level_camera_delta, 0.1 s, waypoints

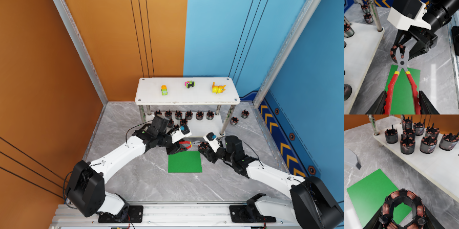R 166 756 419, -66 49 56, 66 2 75, 50. L 54 679 392, 78 61 15, 19 -1 -98, 46. Camera 874, 0 76 66, 100 0 0

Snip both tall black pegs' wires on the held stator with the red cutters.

R498477509507502504458 L499498500501500500499
